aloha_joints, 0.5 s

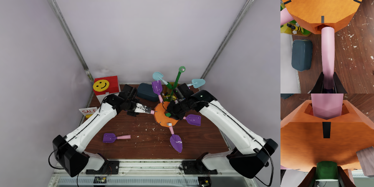R joints 31 85 89 -73 -12 69, 256 -109 232, 17 35 -92, -56 -74 -38, 32. L joints -32 85 83 -54 16 74, 293 65 229, 28 -52 -81, -86 23 -45, 18. Camera -49 63 800, 64 1 -77, 0 -100 -1
[-0.557, 1.489, 1.443, -0.947, 0.274, 1.290, 0.19, 0.534, 1.476, 1.552, -1.279, -0.209, 1.201, 0.34]

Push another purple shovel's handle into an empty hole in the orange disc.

[-0.588, 1.503, 1.456, -0.913, 0.236, 1.246, 0.00, 0.534, 1.476, 1.552, -1.281, -0.196, 1.201, 0.00]
